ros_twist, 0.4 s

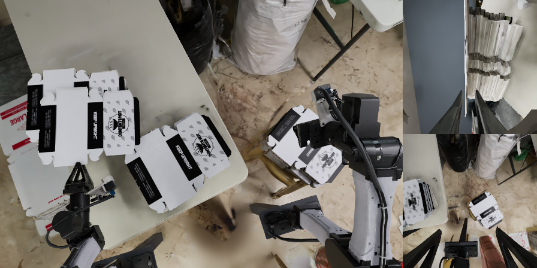R 266 -357 306, 48 -1 -88, -1 -100 1, 92. L 365 338 144, 98 -16 -9, -8 3 -100, 20. Camera 165 -19 1028, 22 -5 -97, -28 -96 -1

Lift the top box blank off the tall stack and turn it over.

right_twist: {linear: {x: 0.000, y: 0.000, z: 0.000}, angular: {x: 0.00, y: 0.00, z: 0.00}}
right_gripper: {position: 0.092}
left_twist: {linear: {x: 0.001, y: 0.001, z: 0.001}, angular: {x: 0.01, y: 0.01, z: 0.00}}
left_gripper: {position: 0.020}
